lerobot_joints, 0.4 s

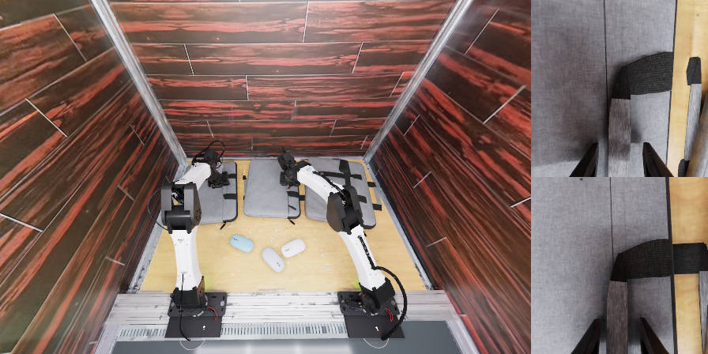R joints 29 145 128 -49 14 30, 530 -65 45, 45 -3 -89, -8 -100 -1, 37. L joints 0 131 106 -46 10 -8, 514 280 46, 31 -17 -94, 9 -97 21, 37. Camera -46 59 801, 63 0 -78, -1 -100 -1
{"right_j1.pos": 28.6, "right_j2.pos": 144.9, "right_j3.pos": 127.6, "right_j4.pos": -49.1, "right_j5.pos": 14.0, "right_j6.pos": 30.1, "right_grip.pos": 39, "left_j1.pos": 0.1, "left_j2.pos": 131.2, "left_j3.pos": 105.9, "left_j4.pos": -45.9, "left_j5.pos": 10.3, "left_j6.pos": -8.4, "left_grip.pos": 39}

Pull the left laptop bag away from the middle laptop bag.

{"right_j1.pos": 28.6, "right_j2.pos": 145.0, "right_j3.pos": 127.6, "right_j4.pos": -49.7, "right_j5.pos": 13.7, "right_j6.pos": 29.7, "right_grip.pos": 0, "left_j1.pos": -0.1, "left_j2.pos": 131.1, "left_j3.pos": 104.6, "left_j4.pos": -45.6, "left_j5.pos": 10.1, "left_j6.pos": -8.1, "left_grip.pos": 0}
